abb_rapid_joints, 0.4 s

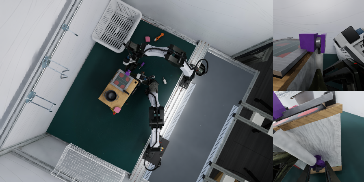R joints 5 126 84 -24 -75 -46, 430 -104 112, 3 97 -24, 94 -11 -33, 28. L joints -61 141 83 75 -65 13, 401 -94 151, 99 10 13, 10 -99 -1, 0. Camera 286 43 1378, 2 -4 -100, -89 -46 0
T_ROB_R: MoveAbsJ [4.5,125.6,83.9,-24.0,-74.8,-45.6], vmax, fine, tool0;
T_ROB_R: g_MoveTo 27.7;
T_ROB_L: MoveAbsJ [-60.7,141.4,83.0,75.3,-65.3,13.2], vmax, fine, tool0;
T_ROB_L: g_MoveTo 0.0;

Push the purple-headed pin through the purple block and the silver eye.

T_ROB_R: MoveAbsJ [4.4,125.6,83.9,-24.5,-74.9,-45.9], vmax, fine, tool0;
T_ROB_R: g_MoveTo 41.0;
T_ROB_L: MoveAbsJ [-60.5,141.6,83.0,75.7,-64.3,13.4], vmax, fine, tool0;
